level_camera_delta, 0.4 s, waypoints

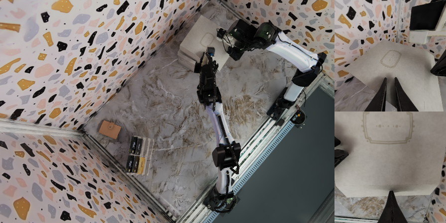R 300 938 445, -22 96 18, 56 -3 83, 0. L 184 931 426, 8 32 94, 100 0 -9, 16. Camera 1164, 0 99 16, 100 0 0

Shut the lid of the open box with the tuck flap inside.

R501519497498499499500 L498516499495500500501
